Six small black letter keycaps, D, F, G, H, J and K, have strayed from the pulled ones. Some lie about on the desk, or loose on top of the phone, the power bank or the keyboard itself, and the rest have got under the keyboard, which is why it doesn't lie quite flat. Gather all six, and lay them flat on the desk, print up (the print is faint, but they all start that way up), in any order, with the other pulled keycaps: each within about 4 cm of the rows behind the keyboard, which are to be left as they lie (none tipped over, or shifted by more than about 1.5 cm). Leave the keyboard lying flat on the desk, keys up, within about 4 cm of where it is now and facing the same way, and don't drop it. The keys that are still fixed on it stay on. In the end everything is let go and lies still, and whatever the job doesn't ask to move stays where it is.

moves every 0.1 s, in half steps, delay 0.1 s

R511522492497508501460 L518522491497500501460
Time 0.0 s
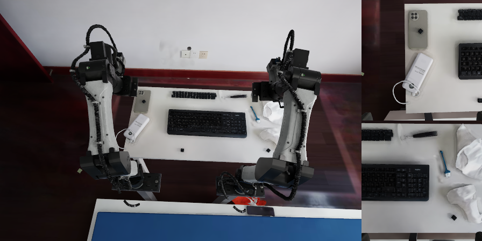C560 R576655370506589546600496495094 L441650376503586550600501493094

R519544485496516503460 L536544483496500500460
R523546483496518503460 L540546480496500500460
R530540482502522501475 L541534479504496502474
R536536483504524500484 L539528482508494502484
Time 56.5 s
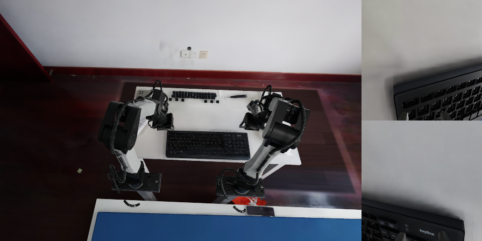C560 R574727371463592511592538492029 L483723372539592508592462494029

R492474464501490514500 L507476495505494487500
R487480468501492512500 L505478498506494489500
R485486472500492509500 L505482503507494490500
R486488470500494509500 L504484500506496492500
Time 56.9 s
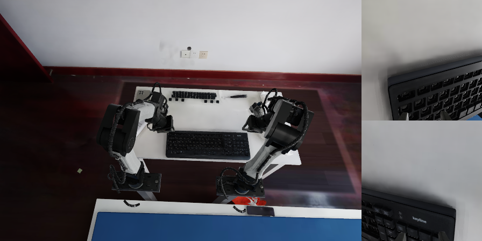C560 R576727368460591511591540495029 L483724369542591507591459495029

R491490470500496509500 L505486498506496492500
R493492471500498509500 L504484500506496492500
R492492473501498507500 L505484498508496493500
R490490477501496507500 L506482501508496493500
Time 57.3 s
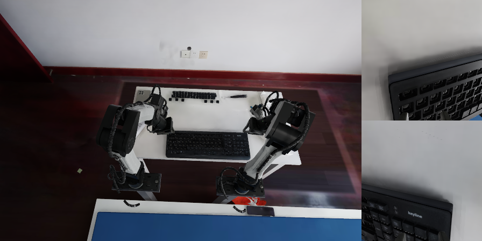C560 R577728366460591510591541495029 L483725368542590507591458495029

R489488483501496507500 L506480506507496495500
R488484489503496506500 L507478508507496495500
R488484489502498505500 L506478510506496494500
R487484491502498505500 L507478508506496494500
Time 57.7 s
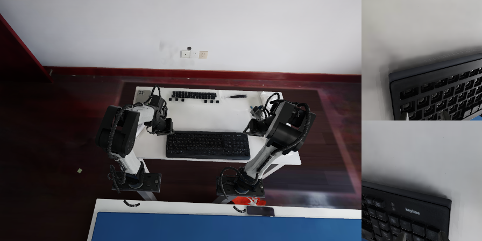C560 R578728364459591510591541496029 L483725367542590508591458495029

R488484489502498505500 L505478507506496494500
R487484491502498505500 L505480507506496494500
R489484492 L504486505
R492488494 L502496501
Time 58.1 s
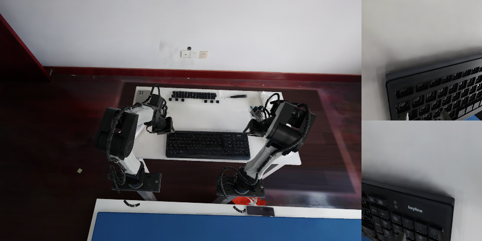C560 R577728364458590510591542497029 L484723368544589511590456496029

R496494495
R497500496
hold
hold
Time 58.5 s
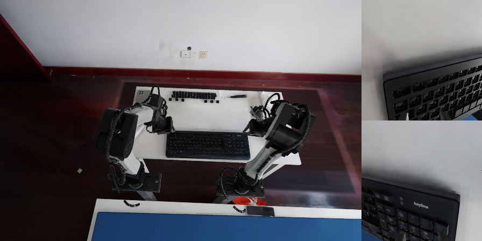C560 R576726363457590510590544497029 L484723368545589511589455496029

hold
hold
R502502501500500500540 L499502502499502502540
R500502500500502500540 L498502504499502502540
R499508502500502500540 L500506504500502500540
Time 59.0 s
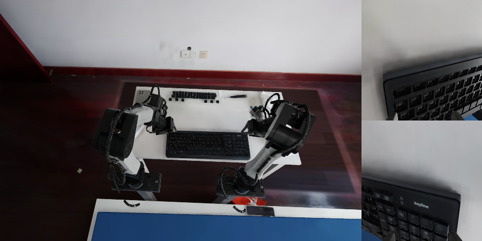C560 R576726363457590510590544497058 L484723368545589511589455496059

R499512502500502500526 L501512503500502500526
R497518505500502500517 L504520505499502502516
R498522508 L506526501
R496526512 L505532498
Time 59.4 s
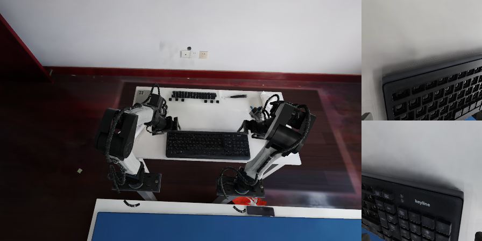C560 R575727362456589509590544497093 L484723369545588512589455495094

R498526512 L505532496
R497528514 L505532496
R497530514 L506530497
R493532512 L506534497
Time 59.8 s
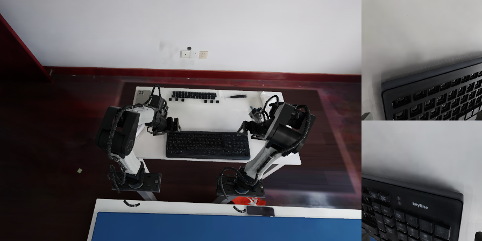C560 R575729362456590510590544496093 L485725369545588512589455495094

R493528512 L505530496
R495522513 L503524495
R497518514 L500520496
R498516512 L500518496
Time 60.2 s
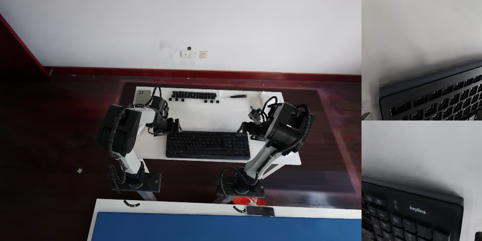C560 R575731362457590510590544496093 L486727369546588512589454495094

R496516512 L498518495
R497516510 L499518493
R497512510 L499516493
R499508506 L497510496
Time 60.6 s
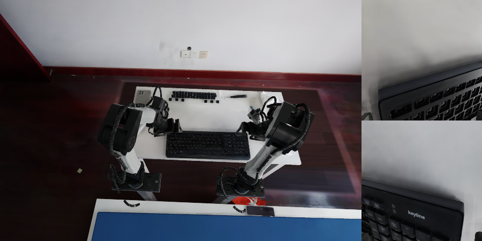C560 R574732362456590510590544496093 L486728369545588511589455495094

R500502504 L496506500
L496504500
L495502502
L496502500
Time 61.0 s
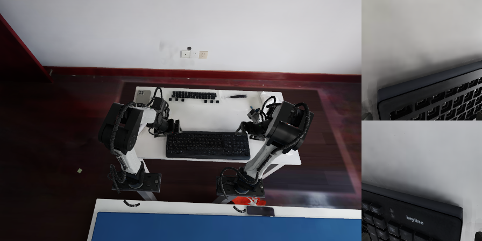C560 R574733363457590510590544496093 L486729368545589510589455495094

hold
hold
hold
hold
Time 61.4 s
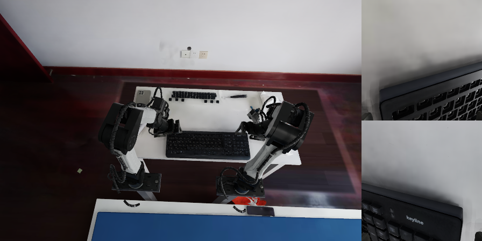C560 R574733363457590510590544496093 L486729368544589510590456496094

R489500499 L509500500
R482500500 L519500499
R463492497500498509500 L536490501500504491500
R453482495500500518500 L548478503500508482500
R443474493499500527500 L556468509502510474500
R426468486497500535500 L571456515503514463500
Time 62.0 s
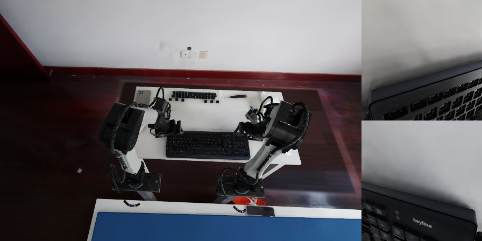C560 R572733363456589508589544496094 L487729368544589510590456495094

R428460516502500535500 L573446541508516463500
R429454544506500535500 L575436567513518462500
R432454548509500534500 L576434570516518461500
R430456565508500536500 L578434593520520458500
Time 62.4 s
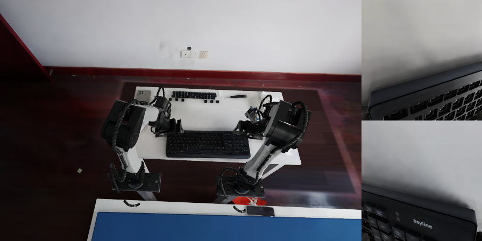C560 R572733366457590510590543496094 L487730369543590506590457498094

R430460569503504538500 L578434609521522459500
R430464560500502538500 L576434604521522461500
R427462566501502537500 L578432605519524460500
R424462566498502538500 L578434600516526461500
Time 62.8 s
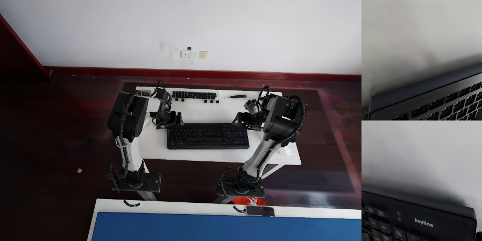C560 R572732378458590514590543498094 L488730381543590507590457497094

R423462556497502539500 L580438585512526461500
R419462555498500538500 L579438578512526461500
R418462552497500539500 L581440565507526461500
R417468529494498537500 L577450534500524462500
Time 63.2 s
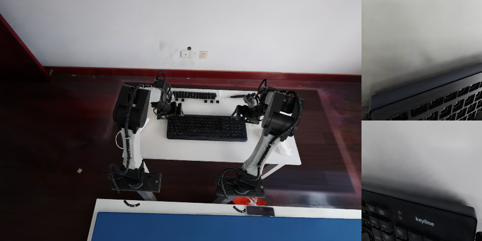C560 R572732389459589517590543495094 L488729395543590509590457493094

R418472502491496538500 L574460501495522463500
R427480484489496533500 L565468480493518467500
R439488483490496528500 L558476481494514472500
R458494485491498518500 L540484489494510481500
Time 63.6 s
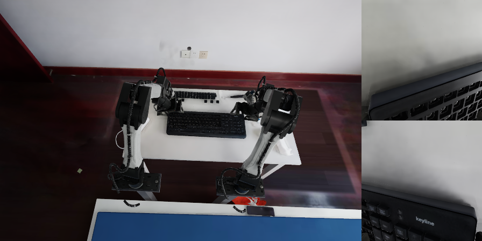C560 R572732393458589517590543494094 L488730400543590509590457491094

R478500486491500509500 L522490498497506489500
R499498481490500506500 L499488502499504493500
R520498479487502502500 L477488508499502497500
R526474477487502502500 L473464508
R527452478487502502500 L471442507
R526408484507500499500 L482398504512504495500
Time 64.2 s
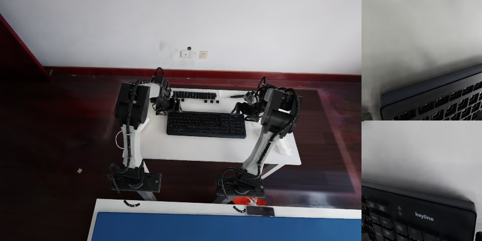C560 R572732391457589514589544491094 L485729401543590509590458491094

R523374492524500497500 L492362498526504493500
R518344491539498495500 L497328496538506493500
R514328494545498496500 L497318494544504494500
R510382489530498498500 L497376489529504497500
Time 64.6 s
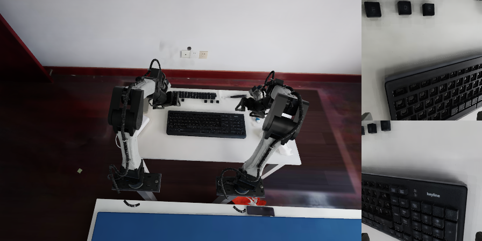C560 R575716391458588523590544495094 L484712402545587521589457485094

R505436487516498499500 L495440484512504499500
R503476490 L494486481
R506482492 L494496481
R508484493 L495494484
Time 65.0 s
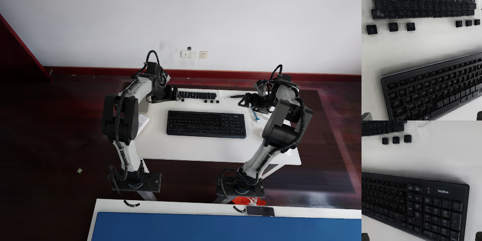C560 R575707391458585531590544499094 L484701402546584528589458481094

R508484493 L496492486
R507484495 L497492489
R505484496 L497490494
R503488499 L497488496
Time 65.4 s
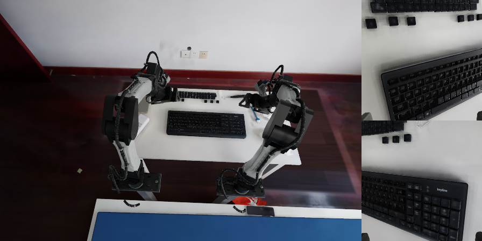C560 R576706390458585531590544500094 L483702401546585526589458481094

R500494500 L498488499
L499488502
L499492502
L499496502
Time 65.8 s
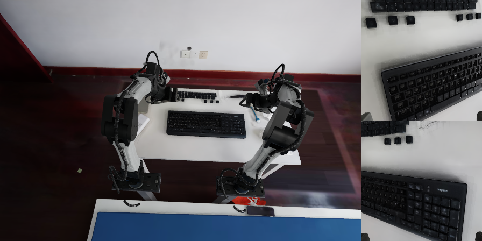C560 R576704390458585532590544501094 L483701400546585526589458480094

hold
hold
hold
hold
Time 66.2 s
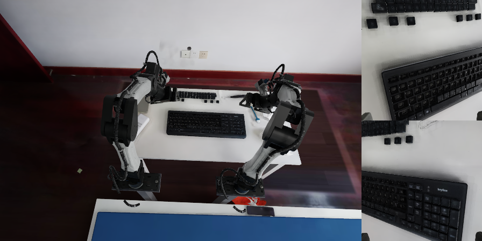C560 R576704390458585532590544501094 L483701400546585527589458480094

hold
hold
hold
hold
